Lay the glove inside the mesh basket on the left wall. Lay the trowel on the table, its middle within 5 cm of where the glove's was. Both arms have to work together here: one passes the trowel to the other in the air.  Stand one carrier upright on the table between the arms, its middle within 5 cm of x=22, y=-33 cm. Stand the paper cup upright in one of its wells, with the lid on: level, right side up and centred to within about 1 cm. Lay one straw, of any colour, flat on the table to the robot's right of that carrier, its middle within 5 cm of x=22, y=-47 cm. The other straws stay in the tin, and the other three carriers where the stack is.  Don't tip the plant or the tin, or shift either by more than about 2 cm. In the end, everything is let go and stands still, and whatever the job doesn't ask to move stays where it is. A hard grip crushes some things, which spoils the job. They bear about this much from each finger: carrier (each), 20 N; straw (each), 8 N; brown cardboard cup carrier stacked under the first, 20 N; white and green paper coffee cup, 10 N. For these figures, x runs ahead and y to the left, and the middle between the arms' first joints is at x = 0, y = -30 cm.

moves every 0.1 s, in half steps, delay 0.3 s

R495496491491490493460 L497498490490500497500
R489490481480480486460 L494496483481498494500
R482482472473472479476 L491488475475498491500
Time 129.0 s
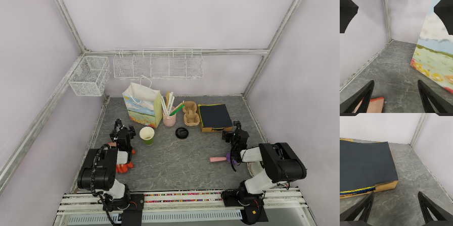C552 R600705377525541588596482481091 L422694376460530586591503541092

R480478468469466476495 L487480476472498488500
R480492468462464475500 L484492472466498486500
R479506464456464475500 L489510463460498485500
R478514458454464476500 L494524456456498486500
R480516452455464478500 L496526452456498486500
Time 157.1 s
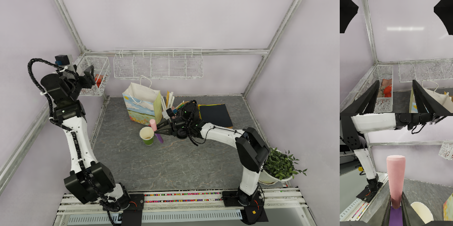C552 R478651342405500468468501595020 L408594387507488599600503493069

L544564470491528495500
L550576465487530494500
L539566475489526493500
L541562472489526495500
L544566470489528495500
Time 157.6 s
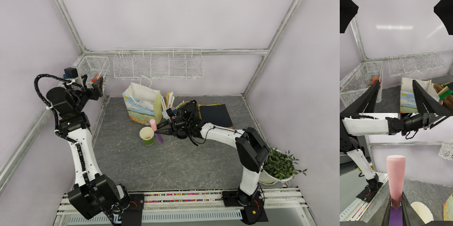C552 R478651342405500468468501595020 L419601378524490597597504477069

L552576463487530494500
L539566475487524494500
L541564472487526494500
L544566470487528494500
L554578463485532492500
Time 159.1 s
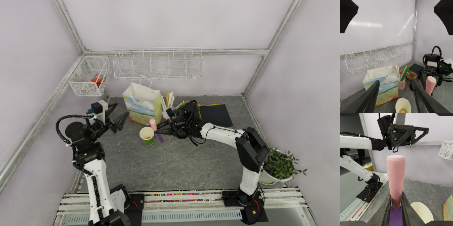C552 R478651342405500468468501595020 L451620351564492576576508436069

L539564477479524493500
L541566476479524493500
L536562481479520493500
L527560488477518491500
L512552500477512491500
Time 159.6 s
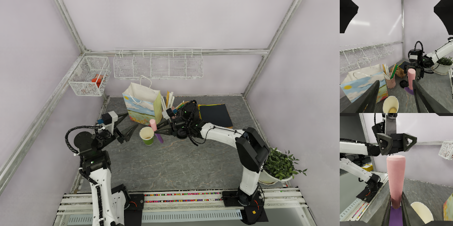C552 R478651342405500468468501595020 L461627341576492565565509425069

L509550505477510491500
L509546505479508493500
L511548505477510491500
L509546505477508493500
L509548507477508493500
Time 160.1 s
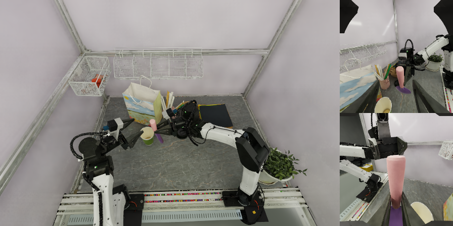C552 R478651342405500468468501595020 L466630337581492559559510420069

L509548507477508493500
L505550509475506491500
L502548512475504491500
L500542514477504493500
L498540516477502493500
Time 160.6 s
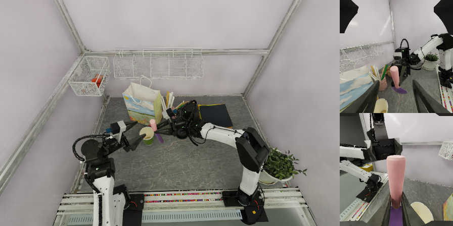C552 R478651342405500468468501595020 L469631334583492555556510418069

L496540519477502493500
L494540519477502493500
L494540519475502493500
L494540519477502493500
L496536517477502493500
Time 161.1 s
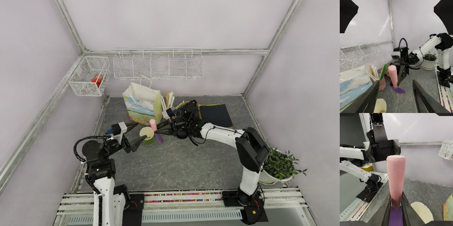C552 R478651342405500468468501595020 L470632334584492554555510417069

L498526512483500494500
L499512504490500497500
hold
hold
hold
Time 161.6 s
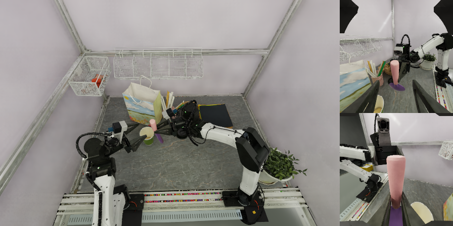C552 R478651342405500468468501595020 L469636336584495555555500416069

L500496498
L500494498
L502494498
L502494498
L500494498
L500494500
L500496500
L502496500
L500494500
L500496500
L500496500
L500494500
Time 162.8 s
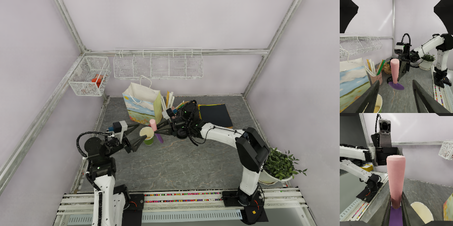C552 R478651342405500468468501595020 L469637336584496555555498416069

L500496500
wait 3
R500500498500500500505 L516500512
L531500522
L541502535
L532508546496492499500
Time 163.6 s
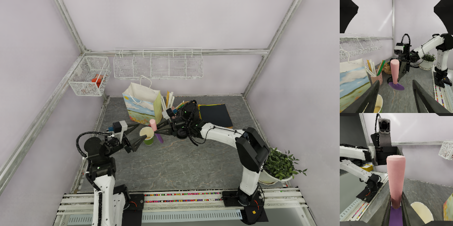C552 R478651342405500468468501595020 L470636336584496554554500416069

L516512544496488499500
L509508541496486499500
L509504535500486500500
L508500531500488500500
L508498527502490500500
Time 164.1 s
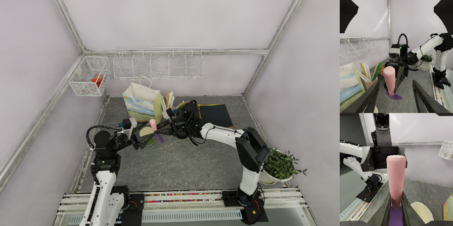C552 R478651342405500468468501595020 L478637340586496551551499414069

L506498528500490500500
L503498522502490500500
L506498517502494500500
L508498515
L508498513
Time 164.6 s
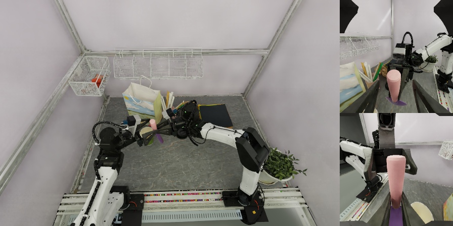C552 R478651342405500468468501595020 L481638344584497553553498415069

L504496512
L497492508
L497492508504498499495
L497492506504498499495
L497494506504498499490
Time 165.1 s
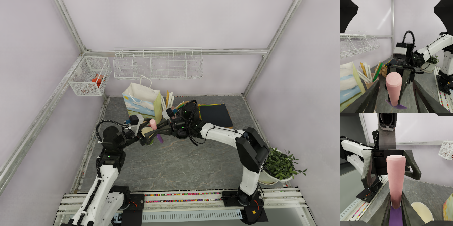C552 R478651342405500468468501595020 L482639345584497554554497416069

L498494502504498499490
L498494502502498500490
L498498502500500500490
L498498502500500500490
L500502500500500500490
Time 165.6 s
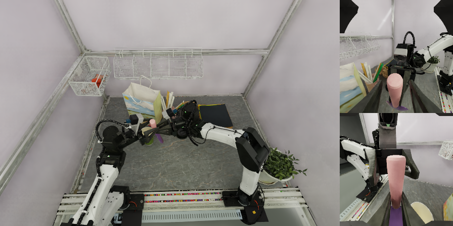C552 R478651342405500468468501595020 L482638345584497554554498416054

L500502500500500500490
L500502500500500500490
L500502500500500500490
L500502500498500500490
L500502500498500500490
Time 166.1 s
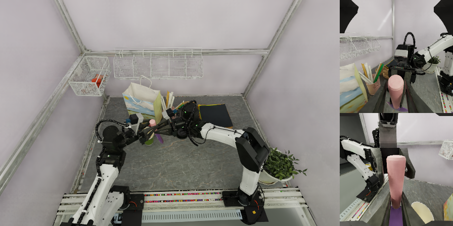C552 R478652342405500468468502595020 L482638346584496554554499416034

L500502500498500500490
L500502500498500500490
L500502498498500500495
L500502500498500500495
L500502500498500500495
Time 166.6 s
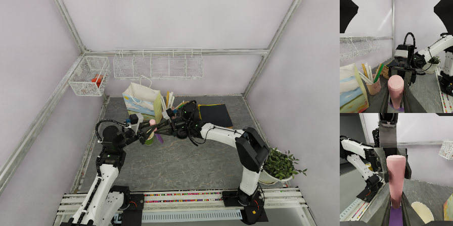C552 R478652342405500468468502595020 L482637346584496554554499416026

L500502500498500500505
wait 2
R500500500500500500529
R500500500500500500529
R500500500500500500517
L500496498
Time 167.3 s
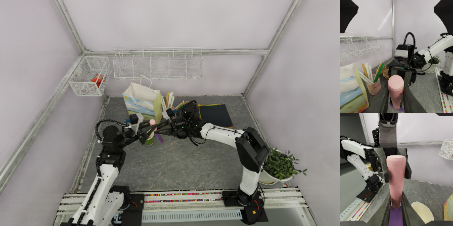C552 R478651342405500468468501595031 L482638346584497554554498416026

L500494498
L500494498
R521502507 L474494485498496498500
R542502515 L446496473491492495500
R551500518 L437498466487490496500
R557494521502502500500 L452516470473490491500
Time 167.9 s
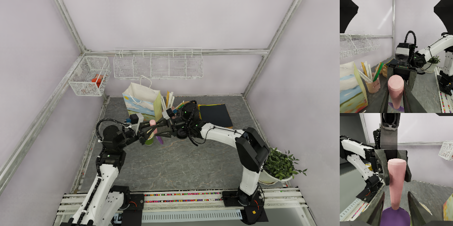C552 R478651342405500468468501595048 L482638346583498555555497417026

R552492515502502500500 L467538482456490488500
R550498510501504496500 L469550494443486483500
R546508512499508492500 L468550500441480481500
R544516516496516488500 L468544500441476481500
R545524520496522486500 L468544502443474483500
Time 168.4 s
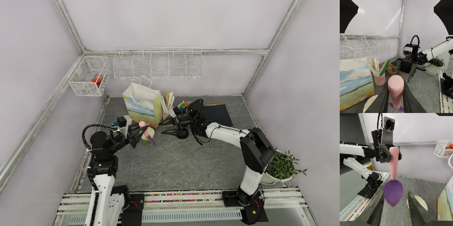C552 R487651346404501471471501596048 L470638342575501566565488425026

R544528527494530483500 L464544503443470483500
R545530534493536481500 L460546503443468483500
R547528536495538478500 L460544501443466483500
R551528536495540478500 L460540499446466485500
R553530535495540478500 L460538499446466485500
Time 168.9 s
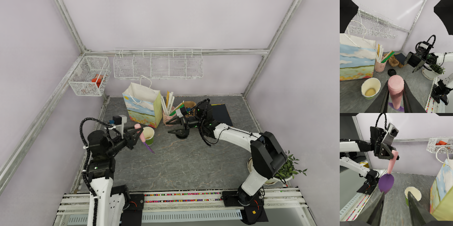C552 R495653348402507484484504599048 L464643343565516575574461445026

R553532533493540479500 L458538499446464485500
R553532535493540479495 L456544502446464485500
R555534535493542479495 L456546500446464485500
R555532535493542479490 L455548498446464487500
R555532535493542481491 L455546496448464487500
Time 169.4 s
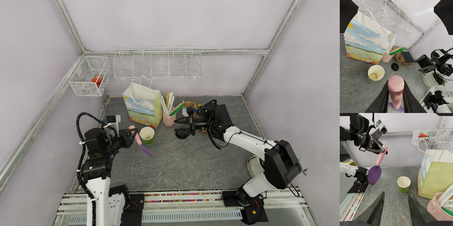C552 R504656353402517507508505600046 L456647343550534580579445474026

R555532535493542481495 L455546496448464487500
R555534537491542481500 L453548494448464489500
R553532537491542479500 L455548494448464489500
R554532539489542481500 L455550494448464489500
R551532538487542481500 L453552492448464491500
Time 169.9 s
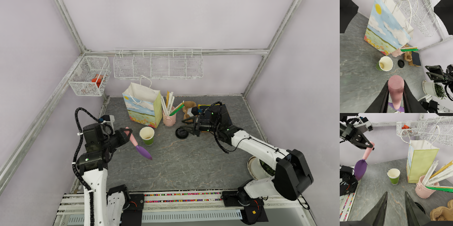C552 R514659357409528529532505595036 L448653344536554576578438508026

R553536537486542482500 L452554490448464491500
R551536538486542482500 L461544491459470493500
R551534538486542484500 L469538494467476492500
R549532538486542484500 L473536491469478494500
R547528538486542486500 L473536493469478494500
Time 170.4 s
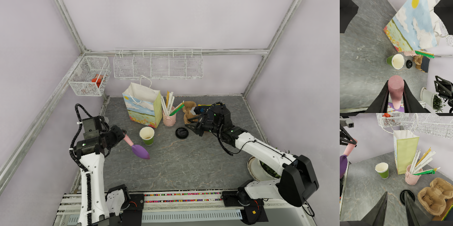C552 R521664363421539548553504585036 L439661345524573564571442540026

R543524539486542486500 L464546491461474493500
R539520539486540488500 L458556485455468494500
R536520546484542488500 L448568487449464495500
R533522550482544488500 L444576487447464495500
R531532552480546486500 L442580489447466495500
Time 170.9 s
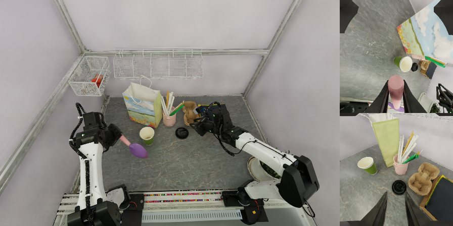C552 R530670368439551560572504569036 L432667347517583553564450559026

R531540550478548485500 L444584487449466497500
R526532541482538488500 L460564485461474497500
R526530541482538488500 L463564483463476497500
R528530543480540488500 L460566487465478496500
R521524538483536490500 L464560487469480496500
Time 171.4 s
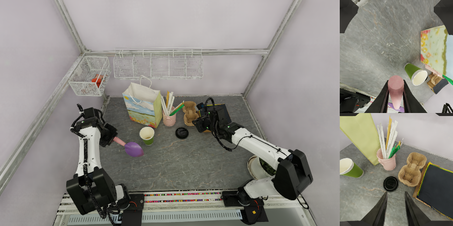C552 R535676375459562567587504550036 L421681348510595530551469580026

R521530540482538488500 L464570487467482498500
R525536537480540486500 L464572485467482498500
R523534537482536488500 L468566484469484498500
R518536544485530490500 L466572484469482498500
R512536549489524491500 L466574484472482500500
